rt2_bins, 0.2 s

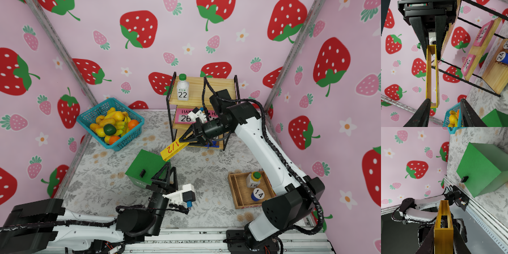R 265 -36 327, -12 89 -45, 7 -44 -89, 17. L 188 10 277, 95 -28 16, 5 -38 -93, 37. Camera -52 -59 791, 63 0 -77, -1 -100 0

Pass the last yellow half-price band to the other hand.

0 124 117 141 130 122 120 255 129 129 129 127 128 129 148
